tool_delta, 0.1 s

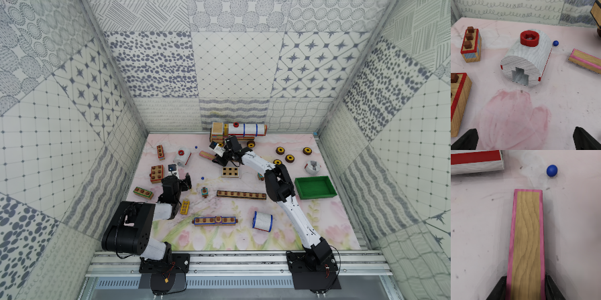R -57 878 644, -70 64 30, 39 -1 92, 31. L -237 817 485, -9 42 90, 99 -4 11, 87. Camera 894, 0 78 63, 100 0 0

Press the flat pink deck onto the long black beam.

R519497473501502497469 L500500500
